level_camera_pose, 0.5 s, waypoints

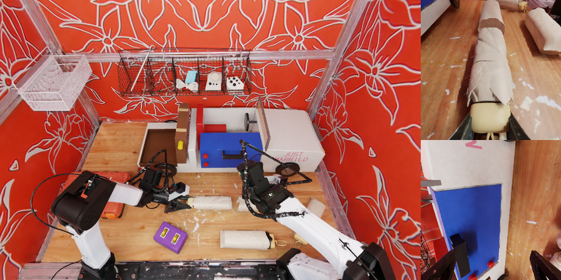R 139 709 431, 2 63 78, -1 78 -63, 86. L -97 844 381, 89 46 -2, -1 -3 -100, 34. Camera 874, -1 76 65, 100 1 0
R535677358502563578499578437086 L476711345589546498499497400034

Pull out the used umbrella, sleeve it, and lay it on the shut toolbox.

R543688349498591542502542409087 L476710345589545497498498400000
